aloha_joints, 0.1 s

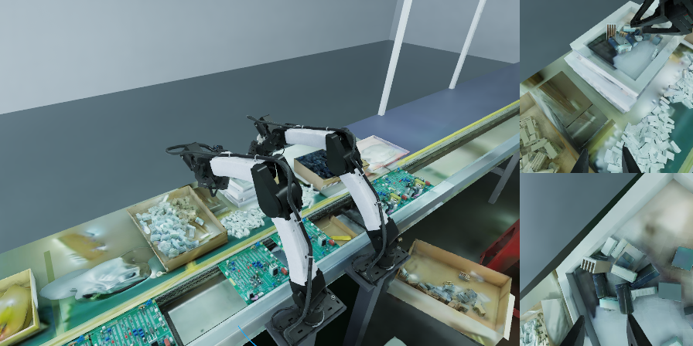R joints 9 133 119 -35 -4 48, 605 -51 141, 65 18 -74, -41 -73 -54, 35. L joints 12 114 97 -43 38 44, 497 155 181, 53 -52 -67, -69 -72 1, 27. Camera -310 550 824, 67 -48 -56, -58 -82 0
[0.205, 1.983, 1.700, -0.745, 0.668, 0.774, 0.30, 0.153, 2.318, 2.084, -0.612, -0.068, 0.842, 0.38]

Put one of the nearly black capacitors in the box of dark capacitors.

[0.205, 1.978, 1.707, -0.744, 0.672, 0.772, 0.30, 0.156, 2.331, 2.080, -0.597, -0.048, 0.850, 0.36]
